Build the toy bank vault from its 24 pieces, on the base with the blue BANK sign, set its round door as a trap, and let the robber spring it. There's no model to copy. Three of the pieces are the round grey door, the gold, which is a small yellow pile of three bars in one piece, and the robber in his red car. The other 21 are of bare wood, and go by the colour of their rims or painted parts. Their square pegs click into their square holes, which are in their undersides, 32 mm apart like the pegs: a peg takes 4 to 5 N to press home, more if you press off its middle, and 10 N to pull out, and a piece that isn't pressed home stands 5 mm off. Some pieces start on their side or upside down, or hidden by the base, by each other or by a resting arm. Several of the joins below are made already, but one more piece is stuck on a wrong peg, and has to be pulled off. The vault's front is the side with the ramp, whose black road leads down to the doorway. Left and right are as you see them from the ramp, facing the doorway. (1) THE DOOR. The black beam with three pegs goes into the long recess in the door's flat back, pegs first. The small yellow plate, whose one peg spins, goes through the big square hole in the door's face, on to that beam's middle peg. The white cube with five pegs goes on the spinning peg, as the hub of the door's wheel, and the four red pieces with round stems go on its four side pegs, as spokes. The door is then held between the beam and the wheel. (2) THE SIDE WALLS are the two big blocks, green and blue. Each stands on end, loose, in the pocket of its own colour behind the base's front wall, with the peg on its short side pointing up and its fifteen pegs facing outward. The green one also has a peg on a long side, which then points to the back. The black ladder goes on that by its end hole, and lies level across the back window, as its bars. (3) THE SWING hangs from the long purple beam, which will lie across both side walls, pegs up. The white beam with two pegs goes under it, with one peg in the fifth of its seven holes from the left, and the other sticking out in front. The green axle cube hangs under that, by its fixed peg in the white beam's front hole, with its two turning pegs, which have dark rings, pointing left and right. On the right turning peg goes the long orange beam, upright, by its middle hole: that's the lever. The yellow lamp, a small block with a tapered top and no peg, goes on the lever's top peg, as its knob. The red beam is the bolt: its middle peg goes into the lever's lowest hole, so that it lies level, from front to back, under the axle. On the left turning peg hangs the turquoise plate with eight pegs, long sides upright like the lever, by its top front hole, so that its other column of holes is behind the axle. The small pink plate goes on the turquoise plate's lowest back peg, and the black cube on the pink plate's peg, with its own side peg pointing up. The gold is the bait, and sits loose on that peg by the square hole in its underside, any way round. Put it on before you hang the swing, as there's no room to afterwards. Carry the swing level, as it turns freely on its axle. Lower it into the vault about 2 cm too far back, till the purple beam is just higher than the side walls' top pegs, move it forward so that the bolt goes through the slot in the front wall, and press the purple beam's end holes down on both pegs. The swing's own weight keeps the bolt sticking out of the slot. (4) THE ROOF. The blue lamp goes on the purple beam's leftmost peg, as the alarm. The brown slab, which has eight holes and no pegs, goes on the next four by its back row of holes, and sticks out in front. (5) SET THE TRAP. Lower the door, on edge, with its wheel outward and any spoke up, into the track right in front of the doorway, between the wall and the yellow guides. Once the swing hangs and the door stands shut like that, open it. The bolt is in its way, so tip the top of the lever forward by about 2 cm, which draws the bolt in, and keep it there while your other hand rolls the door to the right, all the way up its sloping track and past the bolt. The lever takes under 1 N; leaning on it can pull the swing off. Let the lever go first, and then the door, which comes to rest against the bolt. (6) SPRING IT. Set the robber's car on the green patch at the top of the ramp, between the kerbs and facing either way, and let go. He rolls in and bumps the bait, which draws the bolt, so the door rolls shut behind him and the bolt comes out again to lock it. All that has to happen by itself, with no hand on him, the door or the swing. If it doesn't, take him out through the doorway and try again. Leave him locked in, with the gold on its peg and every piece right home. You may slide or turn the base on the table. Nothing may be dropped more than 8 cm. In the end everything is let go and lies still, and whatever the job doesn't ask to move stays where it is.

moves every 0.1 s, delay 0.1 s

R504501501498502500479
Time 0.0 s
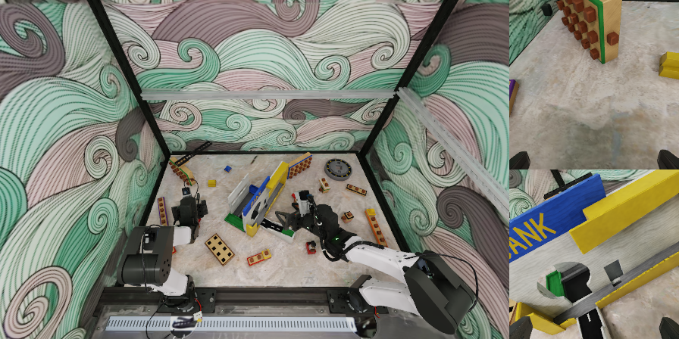C550 R530684352434532568575534556096 L424707371470552580595507531095

R509501502496505500479
R515501502493508501489
R520499503491511501500
R525498504489514502500
R528499505486515501500
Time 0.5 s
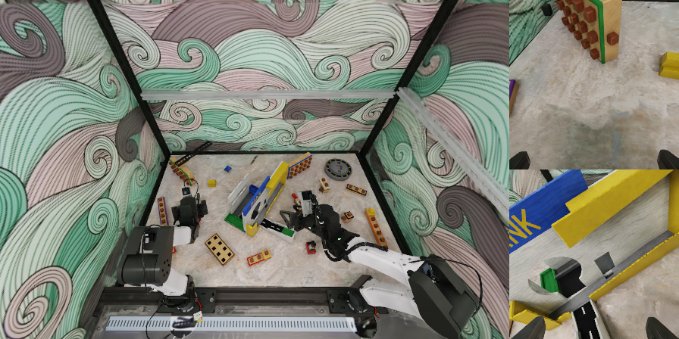C550 R535685352439537570579538548076 L424707371470552580595507531095

R531500506484518502500
R534501505482519502500
R535503503481520501500
R537505503480520501500
R537505502480520501500
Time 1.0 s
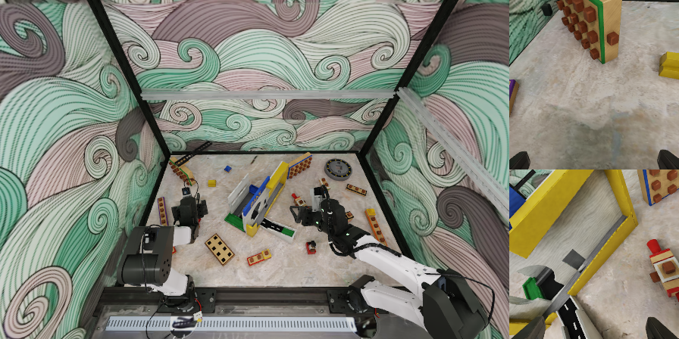C550 R546686354454551573586546522076 L424707371470552580595507531095

R537506501480520501500
R536506499480520501500
R536506498480520501500
R537507498479520501500
R537509498478520500500
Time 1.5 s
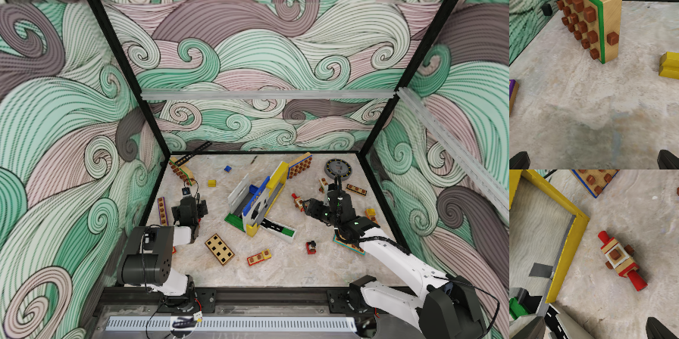C550 R562687356473568568586549485076 L424707371470552580595507531095

R536510497478519500500
R535509496479519500500
R535509494479519500500
R535508494479519501500
R535507494479519501500
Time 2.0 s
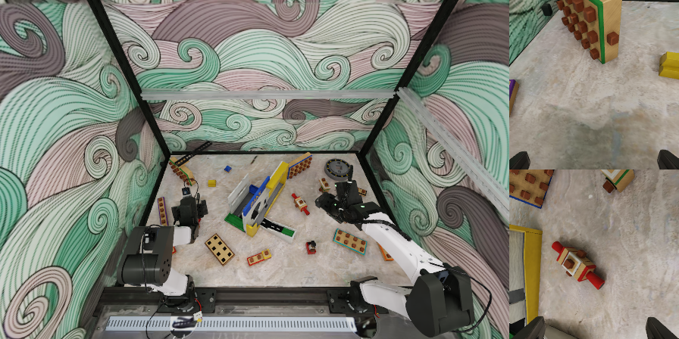C550 R575689357488583554577543452076 L424707371470552580595507531095

R534507494479519501500
R533507492479518501500
R532508491478518501500
R532508491478518501500
R531508490478518501500
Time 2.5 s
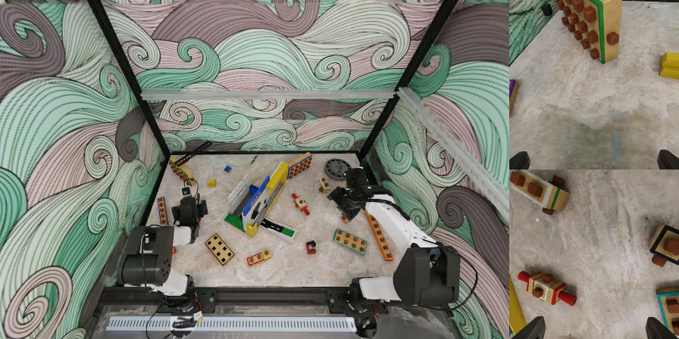C550 R589691358497594535561529426076 L424707371470552580595507531095

R530507489479518501500
R528507488480517501500
R526506488481515500500
R524506488482514500500
R521506488484512500500
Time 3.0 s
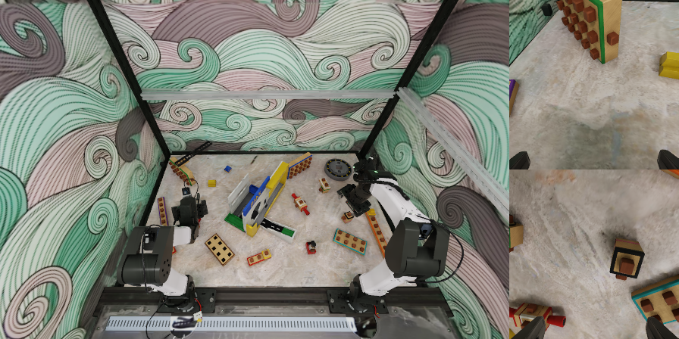C550 R600694358500599516543514411076 L424707371470552580595507531095

R519507488485511499500
R515509488487509499500
R511511489489507499500
R508510489491505499500
R506509491493503499500
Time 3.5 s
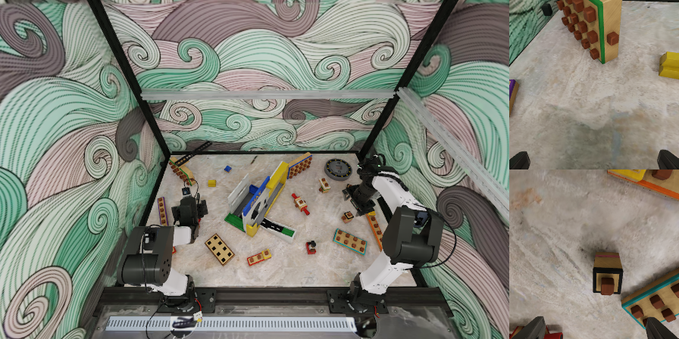C550 R605697357500600506534505406076 L424707371470552580595507531095

R504509492494502499500
R503511492495501499500
R503513492495501499500
R503513492495501499500
R503510492495501499500
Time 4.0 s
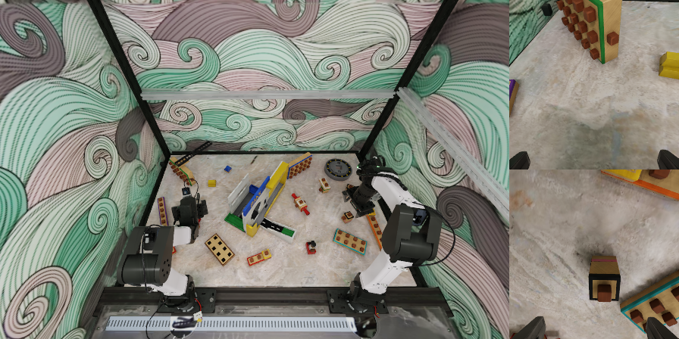C550 R605699357500600504532504405076 L424707371470552580595507531095

R503508493496501499500
R503506492496501499500
R503506492495501499500
R503505492495501499500
R503505492495501499500
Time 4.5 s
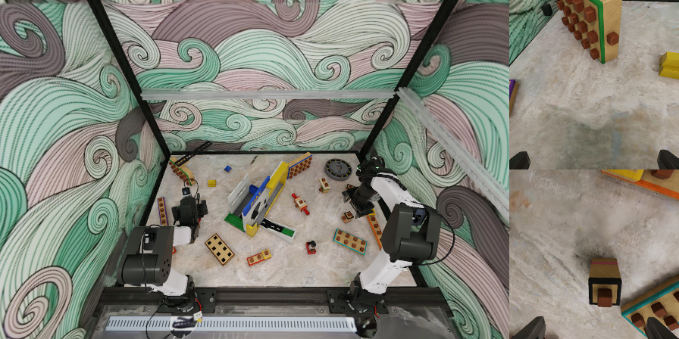C550 R605700357500600504532504405076 L424707371470552580595507531095

R502505492495501499500
R502505492495501499500
R502504492496500499500
R502503492496500499500
R502503492496500499500
R502502492496500499500
R501503492496500499500
R501502492496500499500
R501502492496500500500
R501503492496500500500
R501503492496500500500
R501502492496500500500
R500503492496500500500
R500503492496500500500
R500502493496500500500
R500503492496500500500
R500502492496500500500
R500502492496500500500
R500503492496500500500
R500503492496500500500
R500502492496500500500
R500502492496500500500
R500503493496500500500
R500502492496500500500
R500503492496500500500
R500503492496500500500
R500503492496500500500
R500502493496500500500
R500503492496500500500
R500503493497500500500
R500502494497500500500
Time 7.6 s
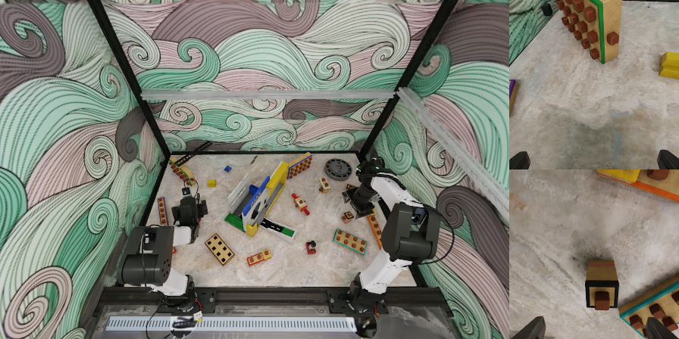C550 R606701357501600503531502405076 L424707371470552580595507531095

R501502494497500500500
R501502494
R501502494
R500502494
R500502494
R500502494
R500502494
R500502494
R500501495
R500501496
R501501497
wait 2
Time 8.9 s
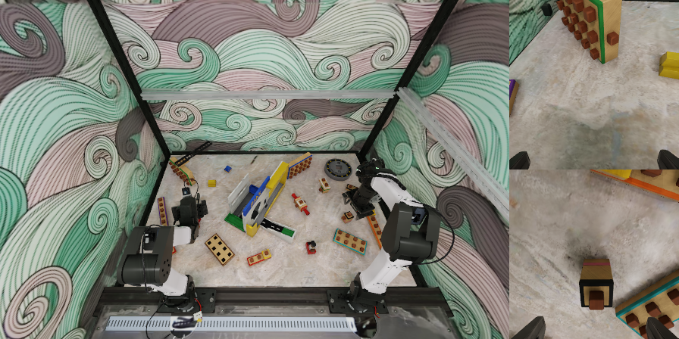C550 R606701356501600501531501405076 L424707371470552580595507531095

R500506499
R499511500499499499500
R499515502
R499516505501498499500
R499516507
R500515507503498499500
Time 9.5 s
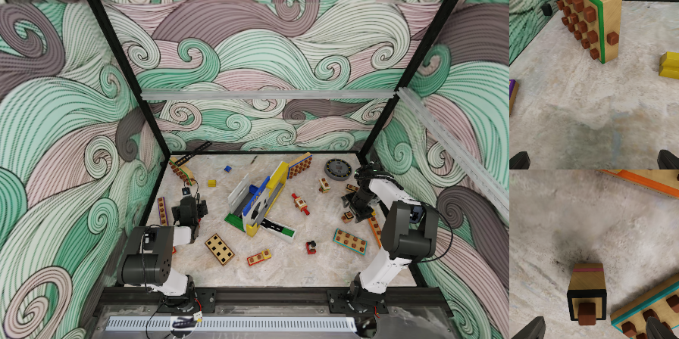C550 R606706354501600498531498405076 L424707371470552580595507531095

R500514508503498499500
R499509508503498499500
R499507508503498499500
R499507508503498499500
R499508506
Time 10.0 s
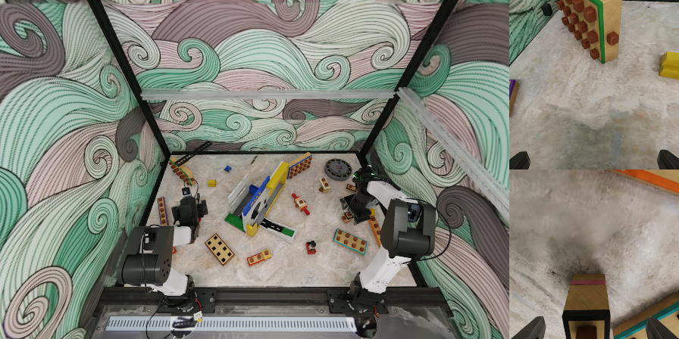C550 R606710354501600498531498405076 L424707371470552580595507531095

R499508506
R499507506
R499506506
R499505506
R499503505
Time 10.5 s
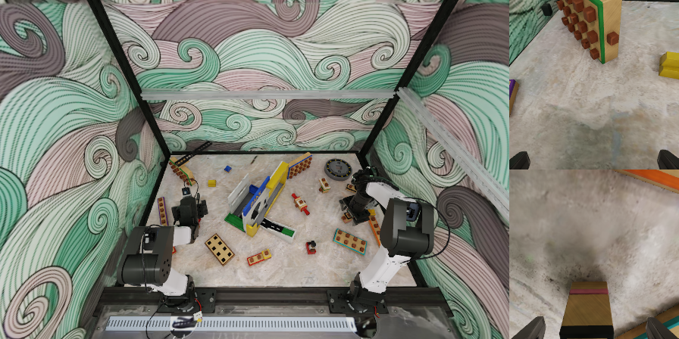C550 R606713354501600499531498405076 L424707371470552580595507531095

R499502505
R499501505
R499501504
R499501505
R498501505
R499501504
R499501504
R499500504
R498500504
R499500504
R499500504
R499500504
R499500504
R499500504
R498500504
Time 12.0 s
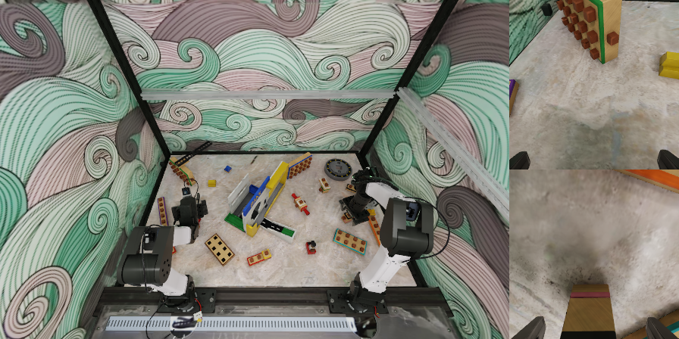C550 R606713355501600499532499405076 L424707371470552580595507531095

R498500503
R499500502
R499500502500500500460
R499500501500500500460
R499500501500500500460
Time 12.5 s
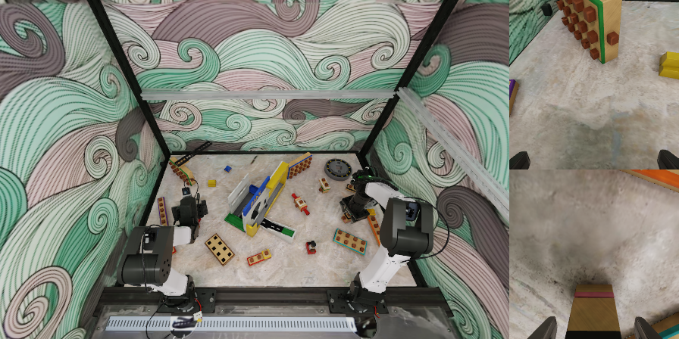C550 R606713355502600500533499406048 L424707371470552580595507531095

R500500501500500500463
R499500501500500500470
R499500501500500500470
R500500501500500500470
R500500501
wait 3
R500491501
R500483501
R501469500
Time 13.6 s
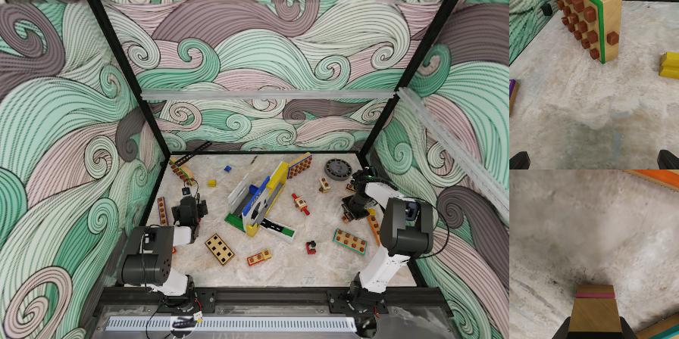C550 R606713355502600500533499406031 L424707371470552580595507531095

R502459498501501500490
R507456485500508500490
R512455472500514500490
R515461461500521500490
R517468456500525500490
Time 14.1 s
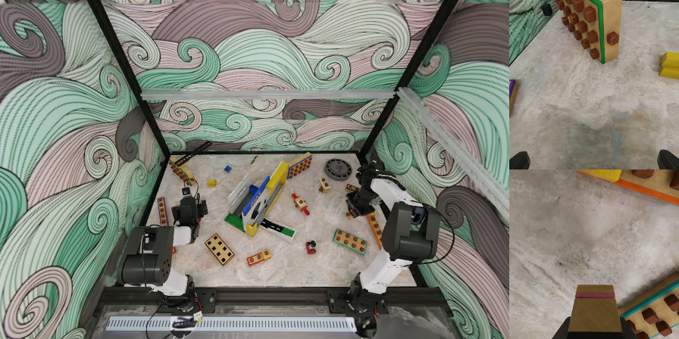C550 R608700352502600500525500403031 L424707371470552580595507531095

R513480452500527501490
R511488450499528501490
R508491453499528501490
R506492457500528501490
R504493461500526500490
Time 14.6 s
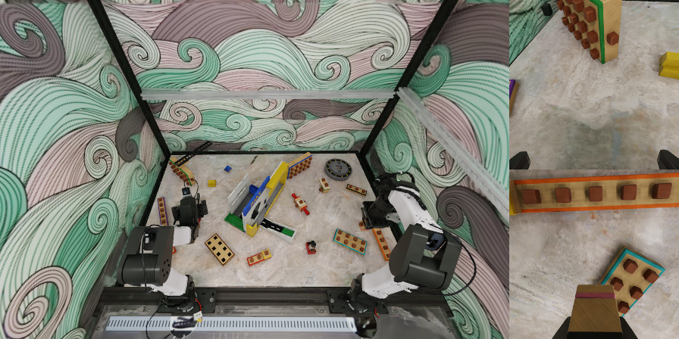C550 R613696335501600499493499400031 L424707371470552580595507531095

R502495462500525500490
R501497466500523500490
R500499468500521500490
R499500473500519500490
R498501475500517500490
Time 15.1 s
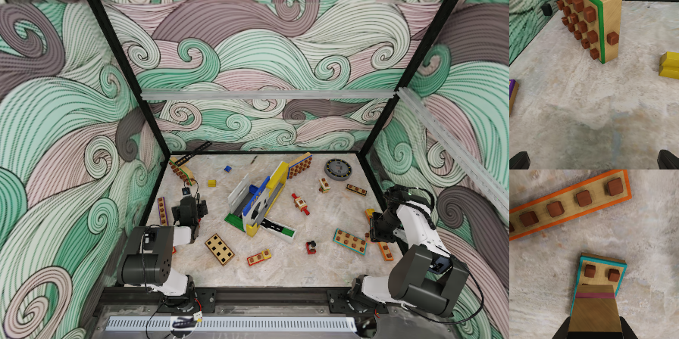C550 R614696324501600499469499405031 L424707371470552580595507531095

R498503479500515500490
R497504482500514500490
R496506489501511500490
R496507495501508500490
R497505499502505499490
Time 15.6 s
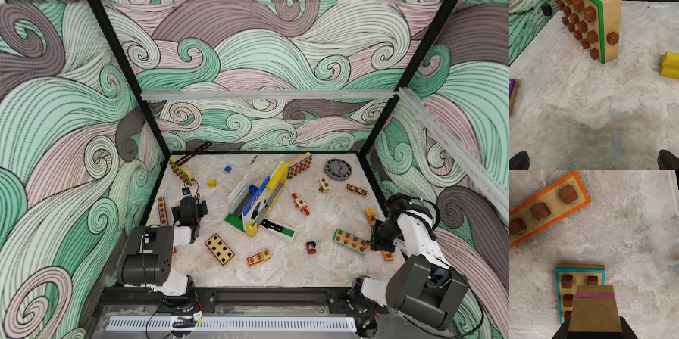C550 R612699317500600496455497411031 L424707371470552580595507531095

R498504502503504499490
R497505503503503499490
R498503503502502499490
R497503504502502499490
R498504504502502499490
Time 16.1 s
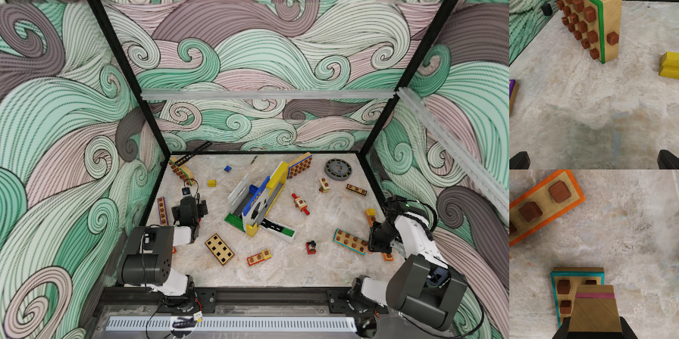C550 R612701318500600498454498411031 L424707371470552580595507531095

R498505502
R499504501
R499501500
hold
hold
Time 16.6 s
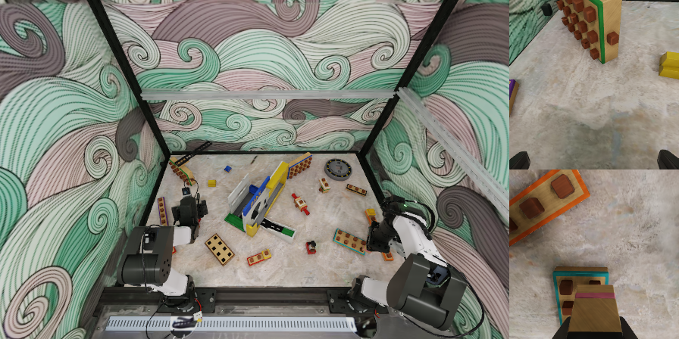C550 R611702319501600498453499412031 L424707371470552580595507531095

hold
R498502500
R497503501
R497504502
R497505503
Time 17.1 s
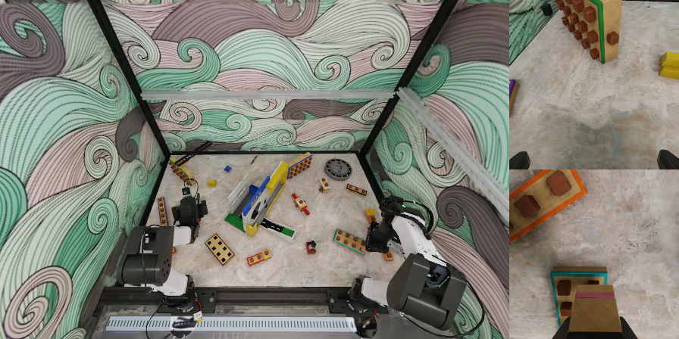C550 R610703319501600498453499412031 L424707371470552580595507531095

R497506503
R497506503
R499504502
R500502501
hold
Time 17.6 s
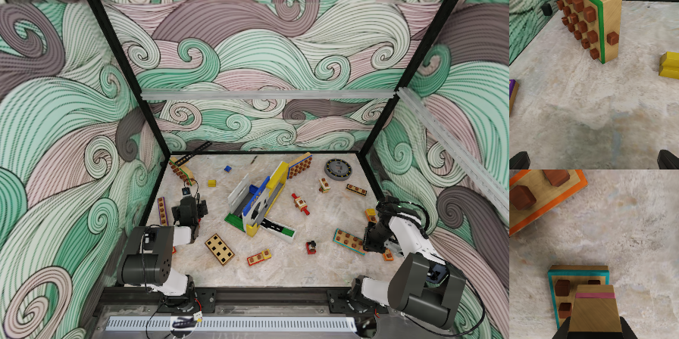C550 R609705319501600499453499412031 L424707371470552580595507531095

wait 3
R501502500
R501504500500501500490
R501504500
R501502500
hold
